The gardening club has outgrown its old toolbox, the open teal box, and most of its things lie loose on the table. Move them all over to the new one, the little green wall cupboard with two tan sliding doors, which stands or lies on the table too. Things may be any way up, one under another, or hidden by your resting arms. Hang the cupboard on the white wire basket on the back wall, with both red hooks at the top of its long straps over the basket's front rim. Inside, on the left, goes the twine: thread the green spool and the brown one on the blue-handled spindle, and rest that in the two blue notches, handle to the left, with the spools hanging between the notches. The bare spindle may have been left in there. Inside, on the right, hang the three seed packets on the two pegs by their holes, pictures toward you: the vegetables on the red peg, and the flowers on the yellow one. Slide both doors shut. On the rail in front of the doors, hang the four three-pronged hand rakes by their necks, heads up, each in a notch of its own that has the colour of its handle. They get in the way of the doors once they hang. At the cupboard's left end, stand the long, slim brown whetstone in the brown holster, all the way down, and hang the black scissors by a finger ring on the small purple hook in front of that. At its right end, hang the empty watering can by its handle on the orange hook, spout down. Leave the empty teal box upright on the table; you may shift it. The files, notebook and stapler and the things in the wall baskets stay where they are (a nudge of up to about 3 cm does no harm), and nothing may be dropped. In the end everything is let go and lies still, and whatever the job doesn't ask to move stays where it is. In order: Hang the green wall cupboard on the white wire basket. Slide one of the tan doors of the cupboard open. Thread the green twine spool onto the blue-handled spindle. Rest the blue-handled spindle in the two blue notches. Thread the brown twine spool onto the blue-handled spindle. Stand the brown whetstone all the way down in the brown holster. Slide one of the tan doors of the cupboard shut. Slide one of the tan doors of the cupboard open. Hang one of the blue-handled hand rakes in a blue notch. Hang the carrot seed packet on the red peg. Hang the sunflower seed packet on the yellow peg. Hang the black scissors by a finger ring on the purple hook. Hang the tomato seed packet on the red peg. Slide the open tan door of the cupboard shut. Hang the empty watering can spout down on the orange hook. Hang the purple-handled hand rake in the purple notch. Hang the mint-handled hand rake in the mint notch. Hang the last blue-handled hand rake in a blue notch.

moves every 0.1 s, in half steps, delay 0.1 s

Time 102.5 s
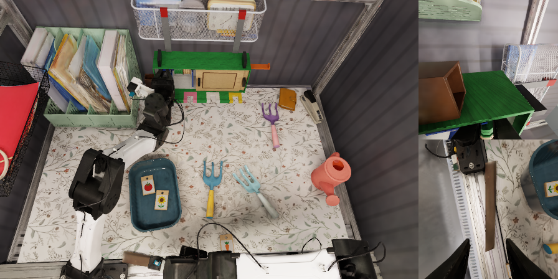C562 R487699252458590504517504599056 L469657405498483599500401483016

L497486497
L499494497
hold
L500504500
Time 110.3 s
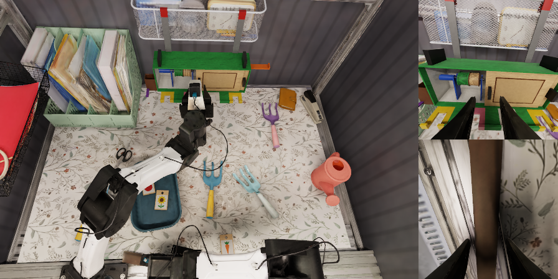C562 R482722254475597505518500598056 L497657385498496600600493501042

R490502502 L511542505494500510500
R492500503 L511540505494500508500
R493502501 L511540505494500508500
R493502501 L511540505494500508500
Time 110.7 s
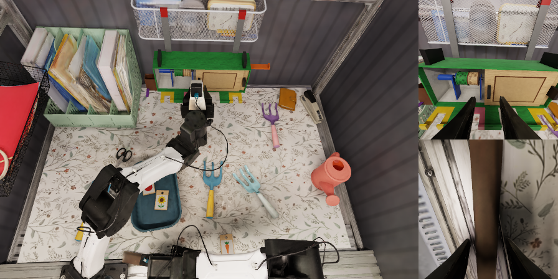C562 R482722254475597505517500598056 L497658386498497600600496501042

R495500502 L509536504495500507500
L506524500
L500508500
hold
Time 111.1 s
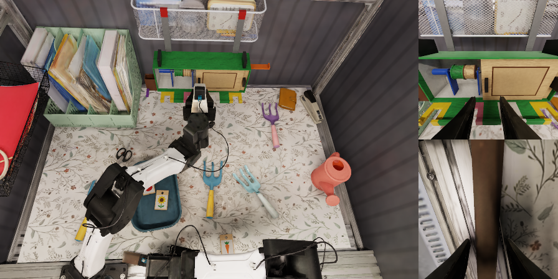C562 R481722254474597505517499599056 L499663386499499600600500501042

hold
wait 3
R502502501501500498460 L495498517500500500480
R502502501501500498460 L492496536500500500480
R504502502499500497463 L494496550500500500489
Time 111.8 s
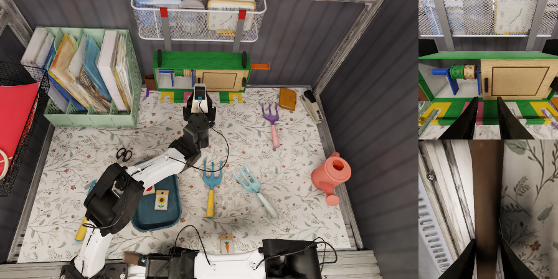C562 R481723255474597505517499599031 L499662387498499600600499502028

R504500500499500497476 L494504556
R504500500499500497476 L494512550
R503500499499500497476 L497516538495504502500
L495516522495504502500
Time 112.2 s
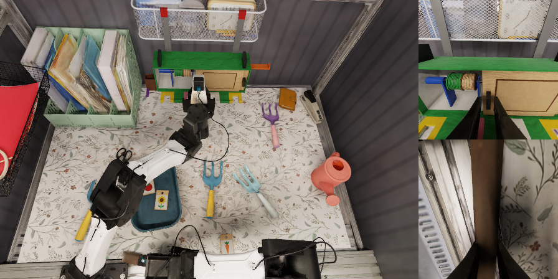C562 R480723255475597505517499599025 L498661393496497600600498503023

L488512512496504500500
L472510510
L458510508
L444508505
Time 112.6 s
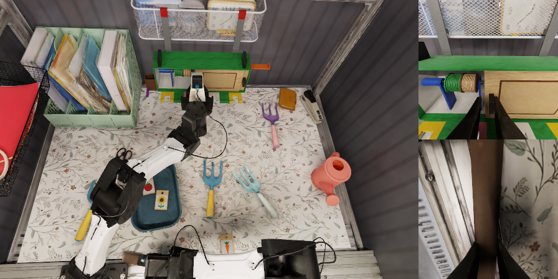C562 R480723255475597506517499599025 L496663396497499600600500503023

L433490500
L425462497505502493500
L418458499507502494500
L421458497507502494500
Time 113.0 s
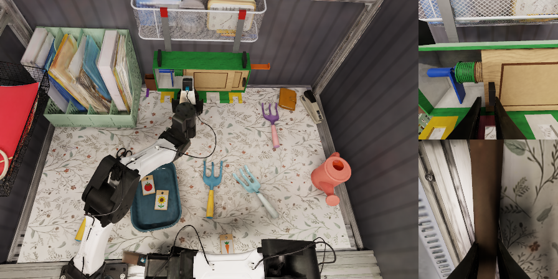C562 R480723255475597506517499599025 L487668396498504600600502502023

L423458498509502493500
L421458497509500493500
L423458498509500493500
L438458498509500493500
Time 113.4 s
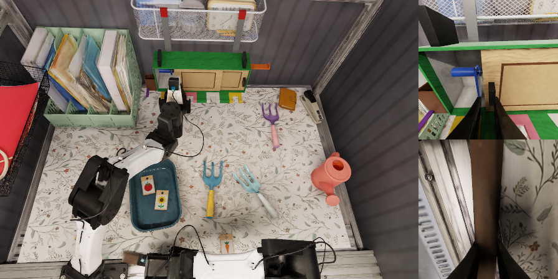C562 R480723255475597506517499599025 L479668396499504600600503501023

L446458495509500493500
L449458492509500493500
L448458489509500493500
L457458489509500493500
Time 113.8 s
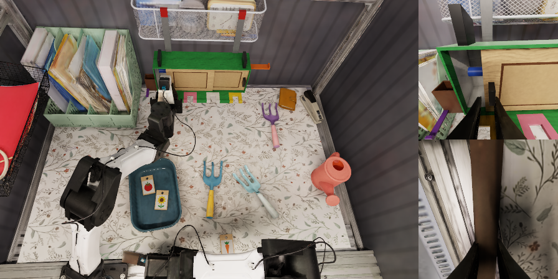C562 R480723255475597506517499599025 L471668396499504600600502501023

L468458489509500493500
L476458490509502493500
L476458490509502493500
L472458490509502493500
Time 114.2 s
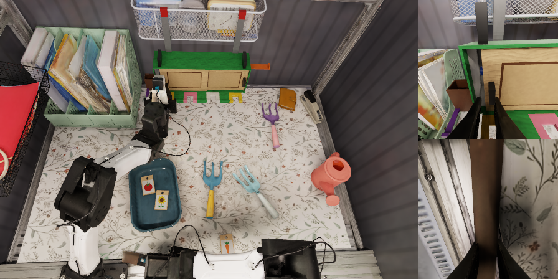C562 R480723255475597506517499599025 L466668396498504600600502502023

L469458491509500493500
L473458491509500493500
L477458493509500493500
L477456493509498493500
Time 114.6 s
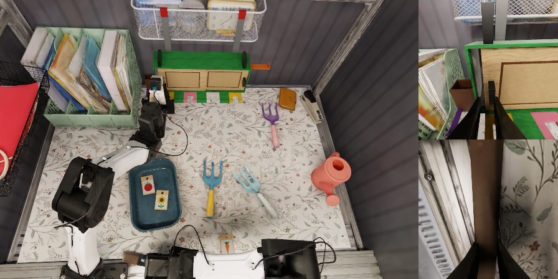C562 R481723255475597506517499599025 L465668396500504600600502500023

L477458493509498493500
L477458493509496493500
L477458493509496493500
L478458495509496493500
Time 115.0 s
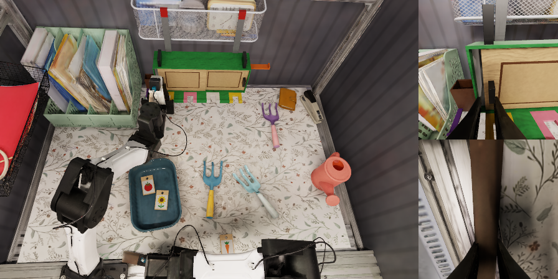C562 R481723255475597506517499599025 L465668395501504600600502499023

L481466499509496495500
L494482498505498498500
L503498497
L503502499
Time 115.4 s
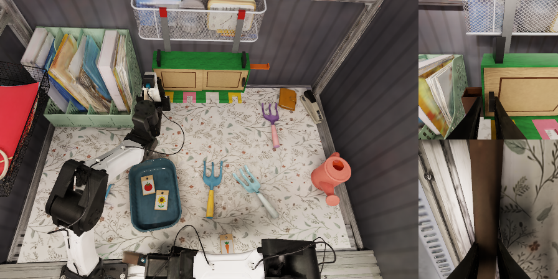C562 R481723255475597506517499599025 L462663395499500600600500501023

L503502499
L503502499
L503502499
L503504499
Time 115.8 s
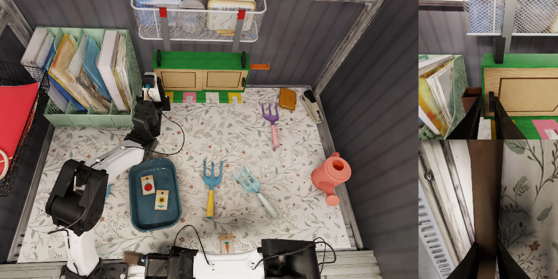C562 R481723255475597506517499599025 L462663395499500600600499501023

L503504499
L503504499
L504504502
L504504502
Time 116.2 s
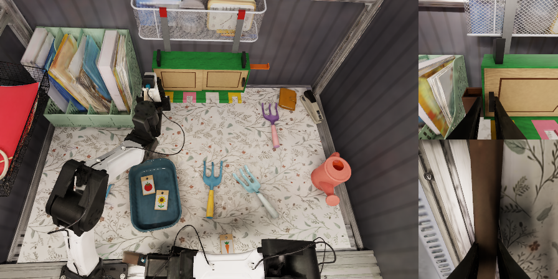C562 R481723255475597505517499599025 L462662395498499600600499502023

L502504501
L502504501
L502504501
L502504501
L502504501
L502504501
L502504501
R504492512 L502504501
R510486524 L502504501
R513462531 L508504482
R515436537501502503490 L514504462
R524416530500502511490 L511504453
R525400523496502520490 L509492452
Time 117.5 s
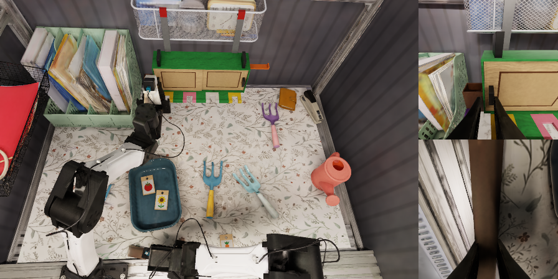C562 R484721259480598505518499598025 L462664393498501600600500502023

R516398518495502528490 L508480460505502498500
R522404514493502532490 L504478469502508490500
R530414512491504533490 L504480476498514484500
R537416511491504533490 L507484479494522478500
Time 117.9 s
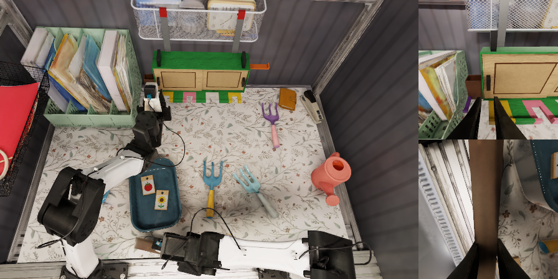C562 R493708262475597502522504597025 L463664386499502600600499501023

R516434509492502529490 L511494485494520484500
R507430514492502534490 L513504484488524482500
R508430523489502537490 L515512480482528480500
R510430524489502537490 L516514478482528480500
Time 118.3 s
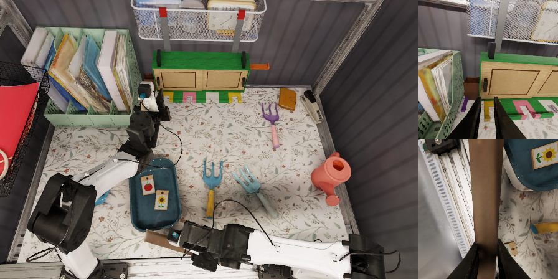C562 R501700265467594498526512596025 L464661383508503600599490492023

R505422539489504543490 L519510475482532475500
R495422548487504547490 L522510472479538472500
R486440533492498540490 L521514476481532477500
R478442543491498542490 L522512474480534476500
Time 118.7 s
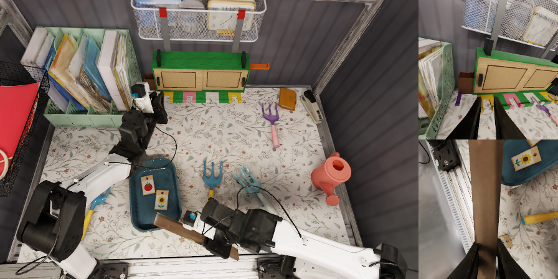C562 R506693271457590494532522592025 L465661381520507598596479482023

R468442550492496546490 L526512470478538474500
R467446543493496543490 L522512474482530480500
R459444557496498546490 L520510472481532477500
R449440561496496550490 L525510467480536474500
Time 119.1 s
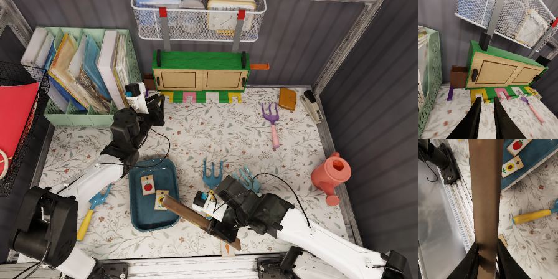C562 R509689280447584490537534587025 L467661378535512593589465471023

R448440558500496548490 L520510472483532478500
R445432575503498551490 L519506469482532475500
R439420579503496555490 L523504466481536473500
R440422570506496552490 L519504469483532478500
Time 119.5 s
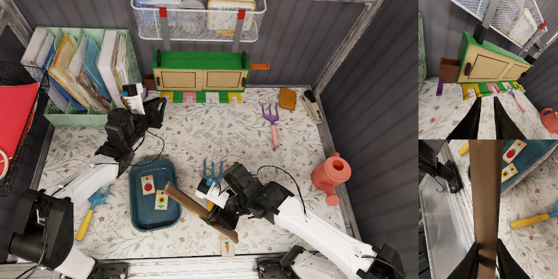C562 R508689287438577485538546580025 L469662375549513586580453462023

R445422581506498552490 L518502466482534475500
R447420582505498556490 L522502464480536474500
R449422570507496551490 L520502467483532478500
R454420580508500553490 L520502463484534476500
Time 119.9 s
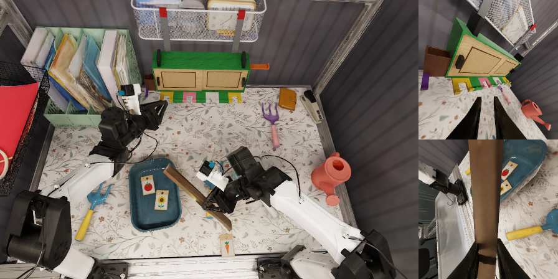C562 R505686298428567484536556574025 L470662372561512578568441456023

R453416582506500554490 L521502461483536473500
R456420570507498551490 L518500466485530479500
R457418582507502551490 L518494466487532475500
R459416583504502552490 L521494465486536472500
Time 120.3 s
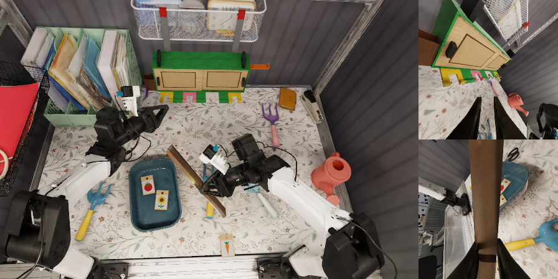C562 R503684308419557486533565568025 L472662368572511568555430454023

R460416570508500549490 L516496472488532476500
R463416580507500551490 L510504480491522485500
R465412585506502552490 L509514489494514493500
R466416572509500547490 L507520494495510496500
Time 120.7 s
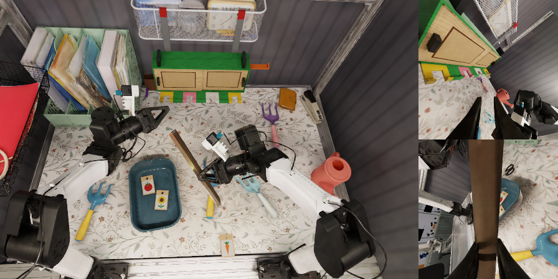C562 R500681318412545488529574561025 L473659364580505560542424451023

R468412578510500548490 L505522498494506498500
R470408583510502550490 L504524500496506498500
R472410573513500547490 L502522501
R473410575513500547490 L504512491492512492500
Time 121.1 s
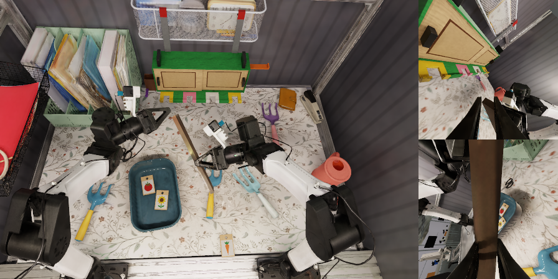C562 R498679327406534491524581553025 L474660364582505557539422451023

R476406574513500547490 L507502483489520485500
R478408569516498544490 L508496482490522483500
R482408564520500541490 L510496480490522483500
R484406554524500536490 L510494480492520484500
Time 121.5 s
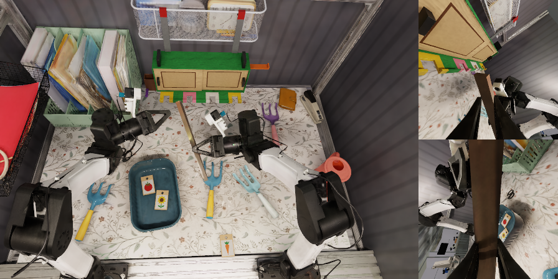C562 R495677339402519495515589543025 L475662362586503550530417452023

R484406548527498535490 L510492480492518484500
R488410540528498531490 L507492483493516486500
R490416535528498527490 L505494487494512489500
R495420528529498525490 L504492491495510491500
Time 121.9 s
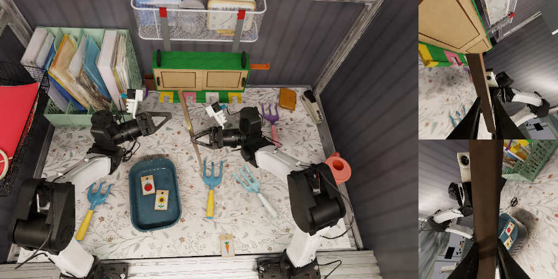C562 R493674346401510498508592538025 L476662360591498542520413454023

R495424522532498522490 L502494494498506495500
R496430514534498518490 L504496491496510490500
R496434509535498515490 L505498487493514486500
R497436507535498515490 L507500483490520483500
